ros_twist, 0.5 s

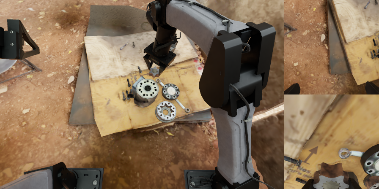R 400 -45 79, -11 12 -99, -59 -81 -3, 47. L 274 285 321, 48 0 -88, 1 -100 0, 92. Camera 56 0 547, 44 2 -90, 1 -100 -1

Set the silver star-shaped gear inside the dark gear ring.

right_twist: {linear: {x: -0.096, y: -0.065, z: 0.025}, angular: {x: 0.00, y: 0.01, z: -0.10}}
right_gripper: {position: 0.033}
left_twist: {linear: {x: 0.000, y: 0.000, z: 0.000}, angular: {x: 0.00, y: 0.00, z: 0.00}}
left_gripper: {position: 0.092}
